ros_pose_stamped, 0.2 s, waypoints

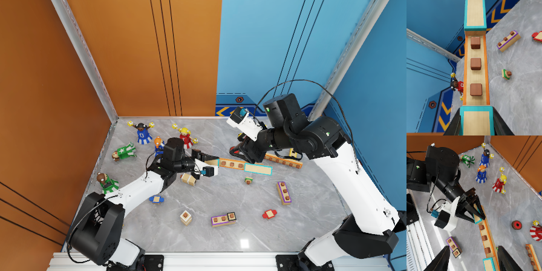R 260 -42 380, 37 62 -70, 86 -51 1, 58. L 312 14 207, 26 -92 -29, -67 5 -74, 32. Camera -122 63 883, 64 0 -77, 0 -100 0
right_pose: {position: {x: 0.2600, y: -0.0419, z: 0.3802}, orientation: {x: -0.798, y: -0.460, z: -0.339, w: 0.190}}
right_gripper: {position: 0.0576}
left_pose: {position: {x: 0.3120, y: 0.0137, z: 0.2068}, orientation: {x: 0.370, y: -0.713, z: 0.583, w: 0.121}}
left_gripper: {position: 0.0316}

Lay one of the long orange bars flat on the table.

right_gripper: {position: 0.0586}
left_pose: {position: {x: 0.3055, y: 0.0044, z: 0.1632}, orientation: {x: 0.464, y: -0.699, z: 0.512, w: 0.185}}
left_gripper: {position: 0.0000}
